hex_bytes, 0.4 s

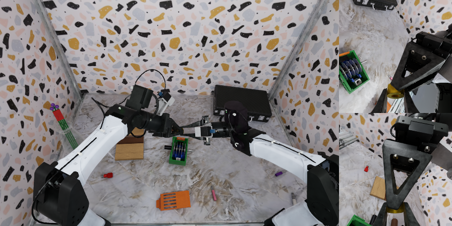R 71 586 432, -98 17 5, -7 -62 78, 23. L 47 586 432, 83 54 16, 54 -69 -48, 23. Camera 848, 2 75 66, 100 -3 0

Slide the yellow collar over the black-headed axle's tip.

7F48117FE7DF7E47E9FFF7EF8017FF8027F97F787D
